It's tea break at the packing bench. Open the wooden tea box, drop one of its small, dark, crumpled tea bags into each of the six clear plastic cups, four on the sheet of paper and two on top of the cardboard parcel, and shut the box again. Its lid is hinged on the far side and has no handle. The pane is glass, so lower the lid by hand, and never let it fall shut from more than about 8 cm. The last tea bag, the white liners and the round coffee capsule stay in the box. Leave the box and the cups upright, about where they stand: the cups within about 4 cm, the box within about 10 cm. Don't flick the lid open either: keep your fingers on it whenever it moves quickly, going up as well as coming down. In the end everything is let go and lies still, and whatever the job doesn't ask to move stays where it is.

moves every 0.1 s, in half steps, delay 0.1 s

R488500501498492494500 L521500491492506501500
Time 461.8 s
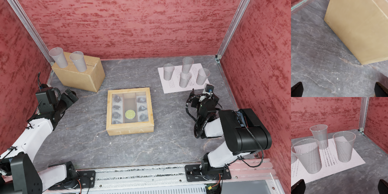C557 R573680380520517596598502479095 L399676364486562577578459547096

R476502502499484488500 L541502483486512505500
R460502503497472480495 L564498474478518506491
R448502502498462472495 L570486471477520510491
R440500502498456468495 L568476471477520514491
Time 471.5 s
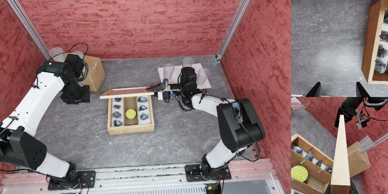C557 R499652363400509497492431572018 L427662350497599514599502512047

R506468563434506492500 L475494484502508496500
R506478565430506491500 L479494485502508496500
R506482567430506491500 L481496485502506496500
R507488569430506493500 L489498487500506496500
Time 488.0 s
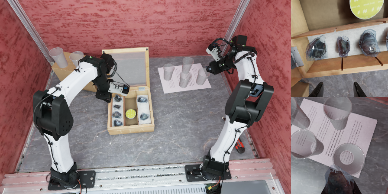C557 R583668408471583548587503549023 L452680367506600501494501400041

R507476520514500503490 L511514493492504499500
R507478517512500503490 L510512495492504499500
R507480515510500503490 L510514495492504499500
R507480515510500503490 L510514495492504499500
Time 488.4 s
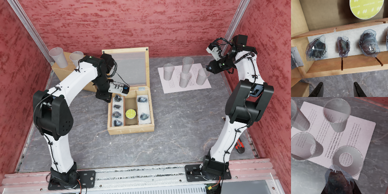C557 R583667409470582549587503549023 L452680367506600501494501400041

R505480514510500503490 L510514495492504499500
R505480514510500503490 L510514495492504499500
R505480514510500501490 L510514495492504499500
R505480514510500501490 L510514495492504499500
R507480515510500501490 L510514495492504499500
R507480515510500501490 L510512495494504500500
R507480515510500501490 L508504497
R505480514510500501490 L504498498
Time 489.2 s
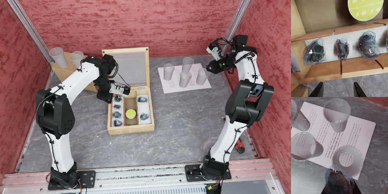C557 R583667409470582549587503549023 L453682366506600498492499400041

R507480515510500501490
R505480514510500501490
R505482514510500501490
R505482512508500501490
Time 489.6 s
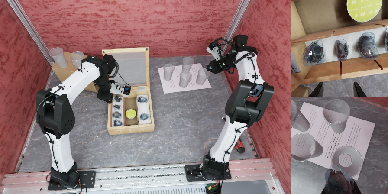C557 R584667409470582550587502549023 L453682366506600498492499400041

R503482512508500503490
R503482512508500503490
R503484510508500503490
R505486510506500500490
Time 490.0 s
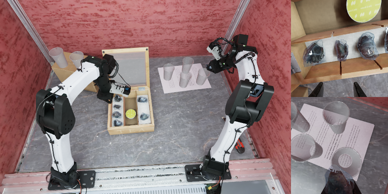C557 R584667409470581550587502549023 L453682366506600498492499400041

R505486510506500500490
R503498522506500500490 L512516499
R498512536 L524530496
R495532548 L536554494
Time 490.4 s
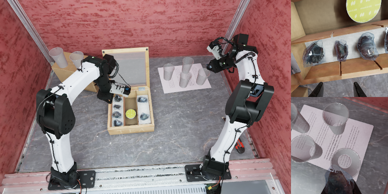C557 R584667411470581551587502548023 L454682366506600498491499400041

R492542556 L541572491
R493538544506500500490 L530586496
R492530536508498499490 L520588501502492500500
R494508524510498499518 L511572509504492498500
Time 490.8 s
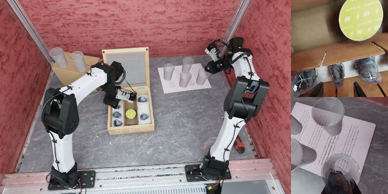C557 R584675416470581550588504548023 L460694363505600495489496401041

R495504516508498499518 L507558511504492498500
R495504510506498498516 L507534511506494498492
R493504508 L504520506504494498492
R498478498 L502514500502496500463
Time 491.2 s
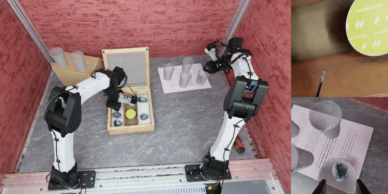C557 R584675417470580552588502548040 L460700365506600497490497401035

R503448488 L500514496500496500466
R486438469502492496500 L498514494498496500476
R467430454502486494500 L498514494498496502476
R446444442501478490500 L499484492498496502476
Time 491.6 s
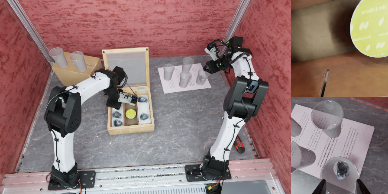C557 R584673415470581550587503549040 L461700365506600498490498401025

R436456438499472486500 L497454492
R445472450499474486500 L496450494
R455488457499476486500 L490432495502494500490
R465496458499480486500 L480422493502494500490
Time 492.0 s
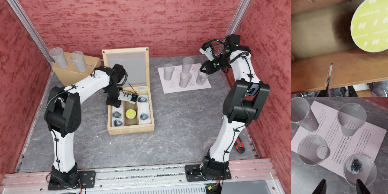C557 R574669408466583545581501559040 L461695366506600497490498401025

R463496455499480486500 L474402494502492498490
R470484466501484486500 L480412497504494498490
R460480463503480486500 L468412498511480493490
R453486455501478484500 L456414495515466489490
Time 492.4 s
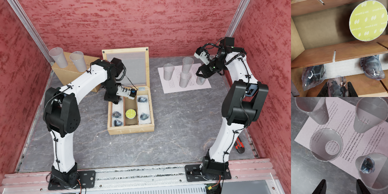C557 R570671404466585540576500565040 L459685366507600498492499400025

R442492442499474482500 L444410502519456483490
R436494440499470480500 L437406508523450482490
R457490455501478484500 L456434505517460485490
R463492455501478484500 L459440507517460485490
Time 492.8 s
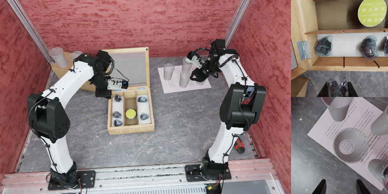C557 R559672396466588533567497574040 L450673368513599509513507401025

R461494453499478484500 L457440511517458485490
R471494458499482486500 L465448510515466487490
R459494453499478486500 L457434513521462485490
R457496449499478484500 L453426517523458484490
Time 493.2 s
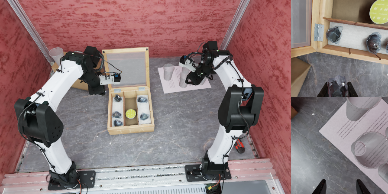C557 R553673392468590529560496580040 L445667369515598515528510405025

R467494456499482486500 L463436514521464485490
R461494453499478486505 L457430519525460484490
R459496449499476484505 L454424523527456482490
R471496456501482486500 L464436522525466486490
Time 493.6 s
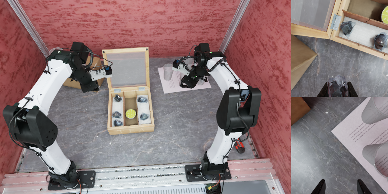C557 R546674386469592524552495585044 L438660370518596524546514412025

R463496451499480486500 L458430527527462484490
R461496449499478484500 L454424531529458482490
R454500443497474482500 L443414540533450480490
R444504434495470482500 L437404544537446480490
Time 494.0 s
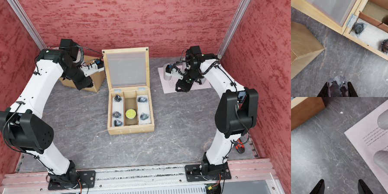C557 R538676380472594519542494591044 L430655373518593533562515423025

R446504434495472482500 L435402548539446481490
R452504437497472482500 L434404552540446479490
R473498452499480486500 L453422541533460484490
R473498452499480486500 L453424545533460484490
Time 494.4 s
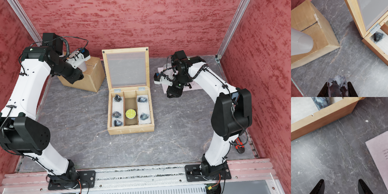C557 R528678373475596512529495595044 L421648378515588545579517441025

R469498450499478484500 L447424549535458484490
R460502443497474482500 L436418560537452484490
R448504434495472482500 L425420567539448483490
R452506439493472480500 L421428575539448483490
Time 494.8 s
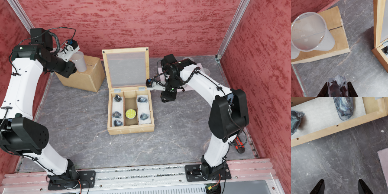C557 R519679365479598508516496599044 L413639384510581557591516461025

R454508443493474480500 L421442579535446484490
R453512447493474480505 L418448583533446484490
R453516449493476480505 L416444583535444484490
R474510462495484484500 L434448562531458490490
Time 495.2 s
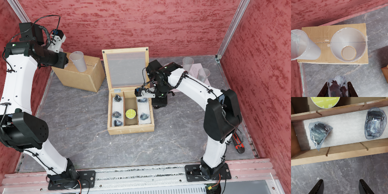C557 R509680358484599503502497600048 L404637392504577564598511481025

R482508469495488484500 L438446554531460492490
R486504473497490486500 L442444550530462494490
R484506475497488486500 L440444554530462494490
R490506475497490488500 L447450545528468498490
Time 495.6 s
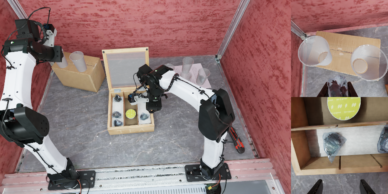C557 R504681353488599501494499600049 L398634399497572569600506498025

R499504484497494488500 L451454539526472498490
R509500491499498490500 L456454533524474500490
R510500495501498492500 L458452535524476500490
R510500495499498492500 L458452533524476500490
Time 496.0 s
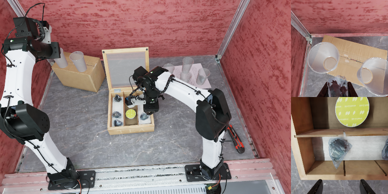C557 R502682352490599499491500600049 L393633403492570571600502509025

R511500493499498492500 L460454529524478500490
R511500493499498492500 L460456527522478501490
R510500495501498492500 L460454529522480501490
R510500495501498492500 L462454528522480501490
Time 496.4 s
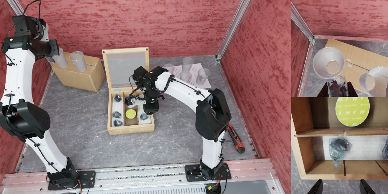C557 R502682352490600499491500600049 L391632405489568572599500514025

R510500495501498492500 L468460522520484503490
R508500495498498494500 L473464516518486503490
R508500495498498494500 L475462514518488505490
R506500494498498494500 L477462514518490505490
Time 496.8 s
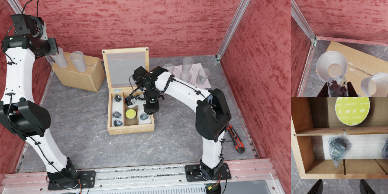C557 R502682351491600499491500600049 L390632406488568573598499517025

R506500494 L477462514518490505490
R506500496 L477462514518490505490
R506500496 L477462514518490505490
R504500496 L477462514518490505490
R504500496 L477462514518490505490
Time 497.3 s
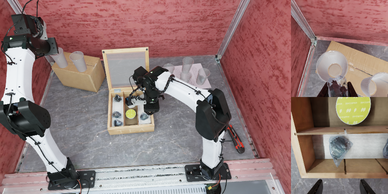C557 R502682351491600499491500600049 L389631406487567573598500518025

R504502496 L479464515518492505490
R504502496 L485470511514494503490
R504502494 L491476507510496503490
R504502496 L498482504508498503490
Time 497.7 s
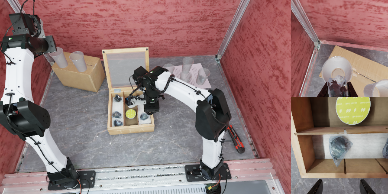C557 R502682351491600499491500600049 L387629407484564575598500521025

R504502496 L498482504508500503490
R506502496 L500484504506500500490
R504502496 L500486502
R504502494 L500488502
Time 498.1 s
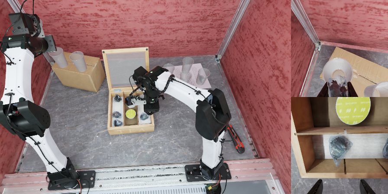C557 R502682351491600499491500600049 L387628408483563576598500522025

R504502494 L500490500
R506502496 L500490500
R506502496 L500490500
R504502496 L502490502
R504502496 L502490502
R506502496 L502492502
R506502496 L502492502
R504502496 L502492500
R492516495 L497500514
R480530495 L494508526
R470552494 L487520543
R464566498 L482530555
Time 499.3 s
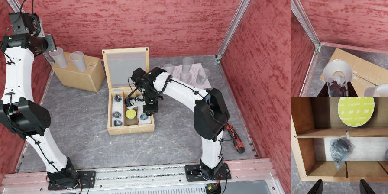C557 R501684351493600498490501600049 L386629409483563576598500522024

R474576500 L482536553
R484582501 L485534545
R494572502 L492524530506502502490
R494556504 L497518520508502503490
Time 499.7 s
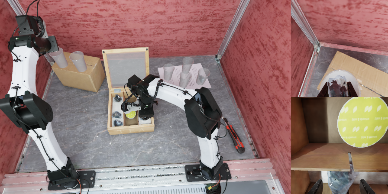C557 R497696350493600497490502600049 L383637417482564575597500523024

R494534504504500500492 L499514512506502502518
R496520502504500500492 L502504504504502502518
R500514498502500498460 L504484502508502503516
R504514494500500496460 L504482502508502503500
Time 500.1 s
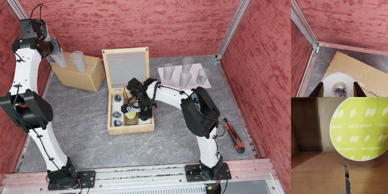C557 R495699351492600499491501600032 L383641418482564575597500523041

R506512494500500496469 L507456488506502502500
R507512492500500494469 L512430475
R509482493500500494469 L527428454500512504500
R508452495 L542444437493520508500
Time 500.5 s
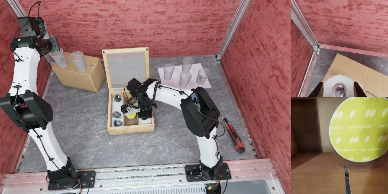C557 R495699351492600499491500600032 L383633418482561577597500523041

R506450494 L540480441490520505500
R514432505500500498490 L544492439487524507500
R526424508500502498490 L546498443487530509500
R533410514 L552502443485534511500
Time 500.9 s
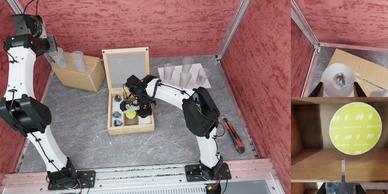C557 R495693352492600499491500600032 L386633411485565575598503517041

R546418531506514506490 L558506436485538513500
R561428542509524511490 L569510428485544515500
R569444551511530515490 L577514423483548515500
R566458555509530517490 L579512423483550515500
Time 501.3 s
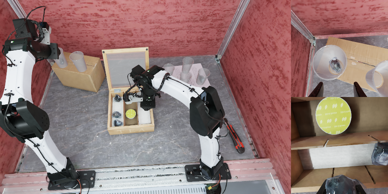C557 R502682359489599504502496600032 L392637402493571570600510500041

R560470556509530517490 L579514425483550515500
R554474560511528519490 L578522421481550515500
R550472562513528521490 L578528421481550515500
R548468563514528523490 L578530421481550513500
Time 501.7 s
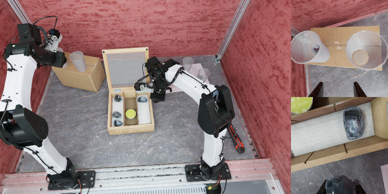C557 R513681369484598509519494598032 L402640392502577564596516478041

R546464567516528523490 L578532421481550513505
R546464567516530523490 L577534423479550513505
R546464567516530523490 L577536423479550513500
R548462567516530523490 L575538423479550513500
